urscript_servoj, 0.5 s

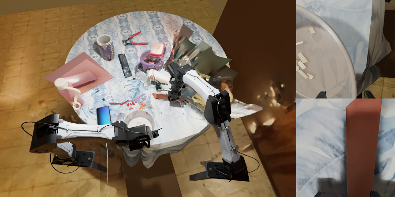R joints 33 144 129 -73 -12 -56, 397 -100 40, -7 19 -98, 100 -1 -8, 51. L joints -77 96 64 -41 -10 -1, 110 57 80, 24 -25 -94, -94 -30 -16, 42. Camera -108 3 924, 48 3 -88, 8 -100 1
servoj([0.5782, 2.5063, 2.2522, -1.2712, -0.2031, -0.9692]) # right
rq_move(114) # right
servoj([-1.3410, 1.6784, 1.1184, -0.7103, -0.1797, -0.0233]) # left
rq_move(139) # left

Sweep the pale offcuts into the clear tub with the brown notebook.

servoj([0.5495, 2.3354, 2.2879, -1.4063, -0.2038, -1.0021]) # right
rq_move(110) # right
servoj([-1.2973, 1.4561, 1.2568, -0.9290, -0.1913, -0.1946]) # left
rq_move(140) # left
